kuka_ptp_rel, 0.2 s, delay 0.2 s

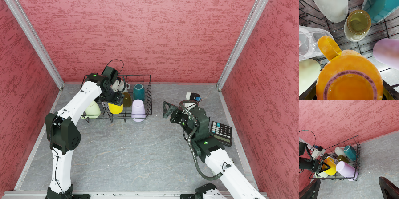R joints 21 56 45 -1 -1 33, 340 -172 285, 90 36 -24, 19 -82 -53, 98. L joints -22 125 124 -71 -2 -3, 464 129 157, 30 -8 -95, -30 -95 -1, 81. Camera -107 -58 879, 63 -1 -78, 0 -100 1

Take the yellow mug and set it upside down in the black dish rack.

R: PTP_REL {A1 0.06, A2 0.00, A3 -0.10, A4 0.10, A5 0.05, A6 0.01}
R: GRIP(99.1)
L: PTP_REL {A1 -0.02, A2 -0.70, A3 -3.56, A4 3.41, A5 0.03, A6 -0.21}
L: GRIP(39.6)
